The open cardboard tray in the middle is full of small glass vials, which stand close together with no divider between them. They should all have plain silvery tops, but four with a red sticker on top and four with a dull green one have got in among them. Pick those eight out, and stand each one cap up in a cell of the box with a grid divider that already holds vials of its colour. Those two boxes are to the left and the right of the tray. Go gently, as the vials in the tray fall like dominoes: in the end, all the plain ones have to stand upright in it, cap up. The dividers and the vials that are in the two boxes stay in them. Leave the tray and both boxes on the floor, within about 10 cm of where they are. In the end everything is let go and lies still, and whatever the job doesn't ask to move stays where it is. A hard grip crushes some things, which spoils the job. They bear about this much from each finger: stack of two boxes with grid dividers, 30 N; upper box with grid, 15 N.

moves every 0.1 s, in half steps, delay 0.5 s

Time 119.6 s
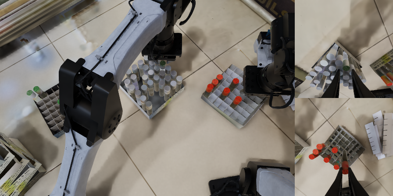C566 R564647316501597525600501494015 L501655347499600508600502492028

R500528498496498499500 L502518502
R499530504494498499500 L502520500496500503500
R499530510490498501500 L502522500
R497534510484496500500 L502524500
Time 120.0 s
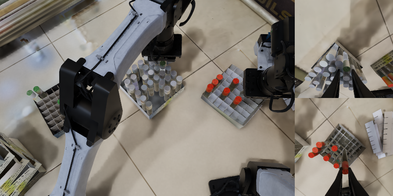C566 R564647315501597525600501494015 L500656347499600507600502492028

R498530512480498499500 L502522502
R498530512478498499500 L502520502
R498532512476498499500 L502520502496500503495
R500520512478500499500 L502518502498500502495
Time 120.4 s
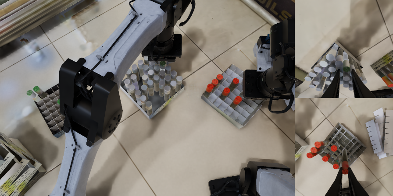C566 R564650315501597523600501494015 L500656347499600507600502492028

R499514506482500500500 L502516502498500502490
R499516504484500500500 L502514500498500502490
R500516502484500500500 L502510500498500502490
R499516504484500498500 L502506500500500500493
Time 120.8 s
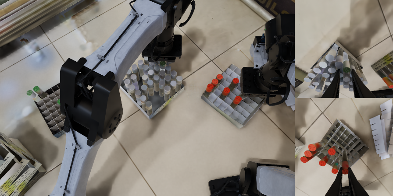C566 R564653317500599513600501494015 L500657347498600507600502492027

R499516504488500498500 L502504500500500500494
R498514500492500499500 L502504500500500500495
R498510498494500497500 L502504500500500500505
R498510498 L502504500
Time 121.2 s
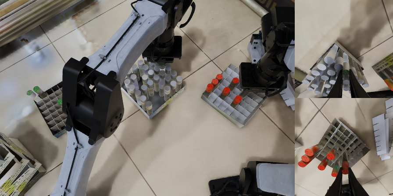C566 R565654319500600506600501494015 L500658347497600506600503492016

R498510498 L502504500
R500510498
R500508498
R500506498
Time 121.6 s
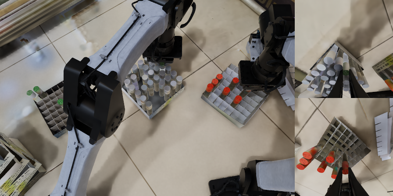C566 R565654320500600502600500495015 L500658347497600506600503492015

hold
hold
hold
hold
hold
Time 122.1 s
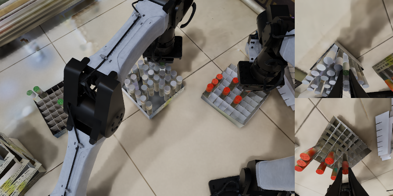C566 R565656319501600500600499495015 L500658347497600506600503492015

hold
R498500500500500502515 L500500500
R498500498500500502515 L500496500
R498500500500500502510 L500486500
L500476500502500498500
R498494500 L500462500504500497500
R498486500 L498448498507500495500
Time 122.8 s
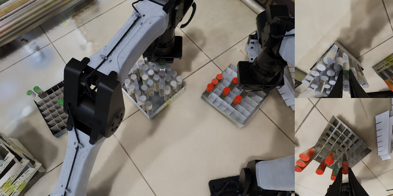C566 R565656319501600500600499494019 L501658347497600506600503492015

R500470500 L497430496511500493500
R500458498 L497412494513500492500
R499444494498500500506 L495392491515500490500
R499434490498500500506 L493376489520500488500
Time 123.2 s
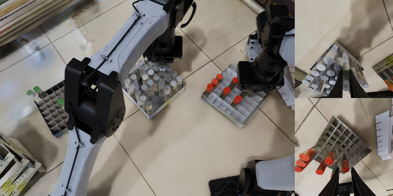C566 R565656319501600500600499494029 L501658347497600506600504492015

R498428486498500502513 L492368487520500487500
R498428484496500501511 L490368487522500487500
R497436479496500501506 L484376484520500488500
R497444477 L478382481517498490500
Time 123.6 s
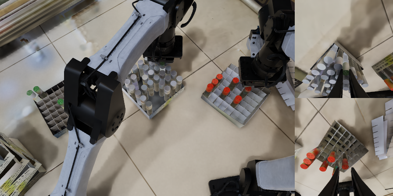C566 R565650321501600502600499494032 L501656347498600507600503492015

R497460477 L466398479513498494500
R497470479 L454410480509496495500
R498480484 L440420480504494499500
R498488486 L422428480500492502500
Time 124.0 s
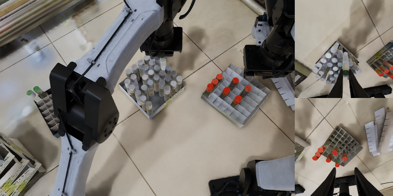C566 R565640323501600503600499494045 L501644347502599514600499492015

R498492488 L406426475500492502500
R499492492 L401420469502492502500
R499492492 L420420467
R499492494 L420428465508498499500
